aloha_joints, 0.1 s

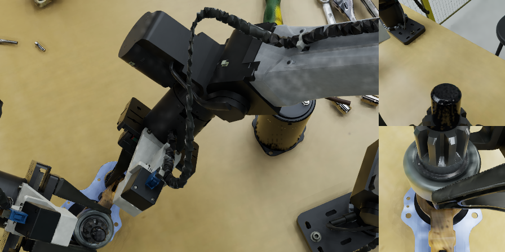R joints 44 82 38 -14 -41 -82, 146 -17 78, -17 75 -64, 72 54 44, 16. L joints -40 91 45 -38 65 98, 98 30 101, -54 -73 -42, -71 66 -24, 44. Camera -74 -15 758, 35 -15 -93, -39 -92 0
[-0.695, 1.583, 0.783, -0.658, 1.133, 1.708, 0.47, 0.762, 1.440, 0.668, -0.249, -0.724, -1.431, 0.17]

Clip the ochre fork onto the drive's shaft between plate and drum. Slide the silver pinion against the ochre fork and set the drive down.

[-0.697, 1.586, 0.783, -0.663, 1.120, 1.704, 0.00, 0.778, 1.450, 0.658, -0.214, -0.720, -1.416, 0.00]
